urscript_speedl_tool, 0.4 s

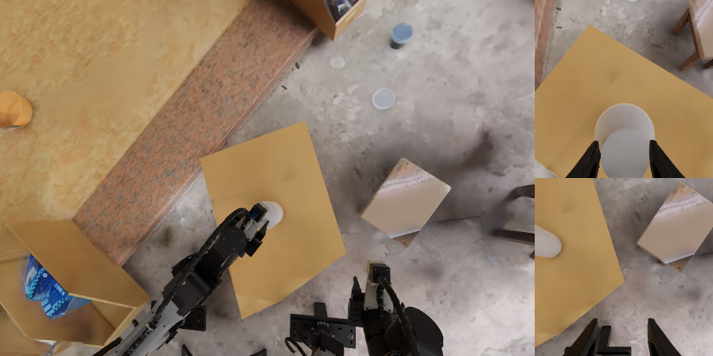R 130 602 -203, 1 90 43, 100 0 -2, 43. L -130 666 -69, 39 80 46, 77 -1 -63, 45. Camera 1021, -16 99 6, 99 16 0

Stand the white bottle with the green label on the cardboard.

speedl(in_tool([0.000, 0.000, 0.000, 0.00, 0.00, 0.00]), a=5) # right
rq_move(137) # right
speedl(in_tool([0.003, 0.001, 0.001, 0.01, 0.00, 0.00]), a=5) # left
rq_move(254) # left
